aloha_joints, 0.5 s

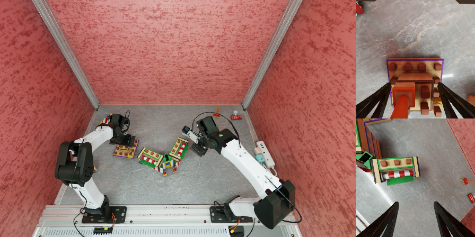R joints 29 76 71 -55 -1 -30, 284 -141 194, 42 26 -87, 81 -54 24, 68. L joints -5 103 67 -40 1 4, 375 271 48, 27 -4 -96, -16 -99 -1, 92. Camera -122 -36 893, 63 -1 -77, -1 -100 1
[-0.087, 1.790, 1.178, -0.691, 0.012, 0.073, 0.99, 0.506, 1.328, 1.235, -0.954, -0.016, -0.525, 0.74]

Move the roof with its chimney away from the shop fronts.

[-0.088, 1.790, 1.172, -0.690, 0.012, 0.073, 0.56, 0.506, 1.328, 1.235, -0.954, -0.016, -0.525, 0.75]
